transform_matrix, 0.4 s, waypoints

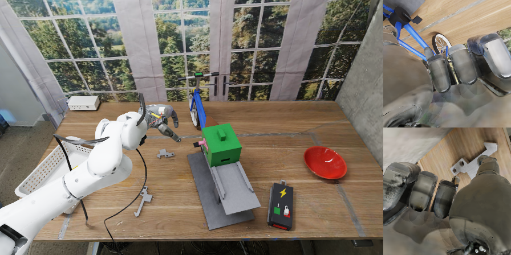R 429 -670 44, 12 -48 -87, -97 -25 0, 44, tips -41 -139 239, -39 -196 241, -11 -149 138, 9 -149 135, 27 -154 126. L 578 120 265, 10 -26 -96, 97 25 3, 53, tips -58 136 235, -58 198 234, -27 152 133, -6 155 129, 17 164 122. Camera 30 38 850, 70 4 -71, 5 -100 0
right matrix: 0.217 -0.968 0.123 0.429 -0.839 -0.249 -0.483 -0.670 0.499 0.002 -0.867 0.044; gripper: 0.044; thumb: -0.041 -0.139 0.239; index: -0.039 -0.196 0.241; middle: -0.011 -0.149 0.138; ring: 0.009 -0.149 0.135; little: 0.027 -0.154 0.126
left matrix: -0.236 0.967 0.100 0.578 0.931 0.254 -0.261 0.120 -0.278 0.031 -0.960 0.265; gripper: 0.053; thumb: -0.058 0.136 0.235; index: -0.058 0.198 0.234; middle: -0.027 0.152 0.133; ring: -0.006 0.155 0.129; little: 0.017 0.164 0.122

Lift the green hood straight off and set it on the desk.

right matrix: 0.219 -0.968 0.121 0.429 -0.840 -0.250 -0.482 -0.669 0.497 0.004 -0.868 0.044; gripper: 0.043
left matrix: -0.233 0.959 0.159 0.565 0.792 0.282 -0.542 0.002 -0.565 -0.001 -0.825 0.308; gripper: 0.056; thumb: -0.058 0.137 0.235; index: -0.057 0.198 0.234
